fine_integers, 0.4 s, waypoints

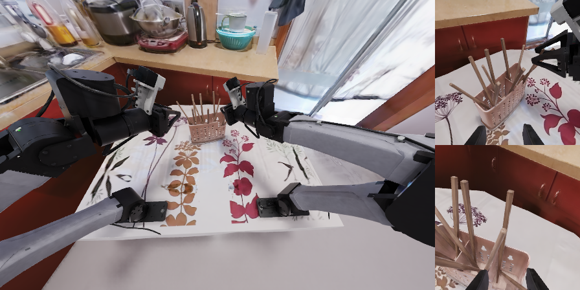R 346 -61 237, 80 47 -38, 53 -84 9, 35. L 230 118 310, 75 -53 -39, -57 -82 0, 35. Camera -74 -2 563, 58 -4 -82, -4 -100 3
34576,-6081,23737,-23082,-7395,-15923,3500,22997,11795,30978,22576,-7113,15031,3474

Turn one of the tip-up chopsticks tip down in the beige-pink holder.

34624,-6074,23550,-23061,-7573,-15849,3375,22957,11812,30912,22634,-7105,15023,3401
